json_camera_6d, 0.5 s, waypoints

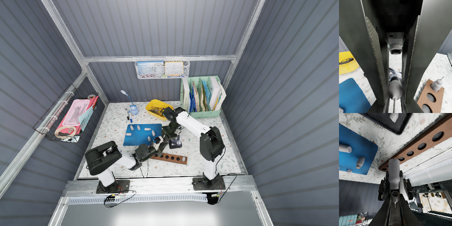R -36 185 796, -44 79 43, 59 61 -53, 15. L -24 204 833, 79 -39 47, 60 62 -51, 20. Camera 892, -1 -63 -77
{"right": {"position": [-0.036, 0.185, 0.796], "rotation": [0.679, -0.014, 0.734, 0.586, 0.614, -0.529], "gripper": 0.015}, "left": {"position": [-0.024, 0.204, 0.833], "rotation": [0.096, -0.687, -0.720, 0.603, 0.615, -0.507], "gripper": 0.020}}

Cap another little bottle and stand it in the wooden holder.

{"right": {"position": [-0.024, 0.183, 0.809], "rotation": [0.724, -0.105, 0.682, 0.585, 0.616, -0.527], "gripper": 0.010}, "left": {"position": [-0.024, 0.204, 0.833], "rotation": [0.098, -0.686, -0.721, 0.601, 0.619, -0.506], "gripper": 0.014}}
